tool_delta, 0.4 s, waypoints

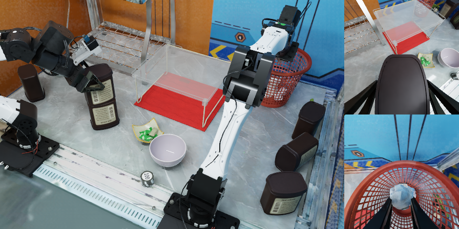R 386 628 987, 32 70 63, 88 2 -47, 33. L -242 608 817, 62 69 37, 51 -1 -86, 94. Camera 807, 0 68 73, 100 0 0

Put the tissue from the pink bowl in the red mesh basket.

R510502509498505502467 L499500503500500500501
